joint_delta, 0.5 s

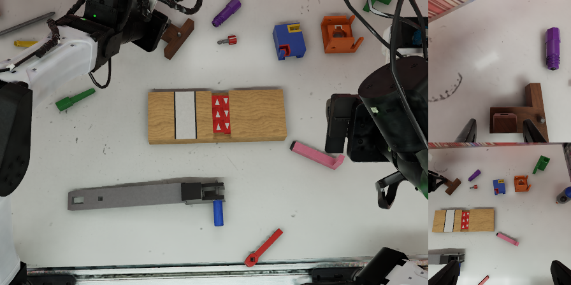R joints 42 66 94 -88 25 34, 207 -215 340, 64 0 -77, 0 -100 0, 92. L joints -22 123 84 -6 9 10, 510 68 63, 58 -40 -70, -57 -82 0, 43. Camera 0 0 854, 31 -5 -95, -3 -100 4

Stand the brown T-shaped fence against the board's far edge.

L496525513505500501501
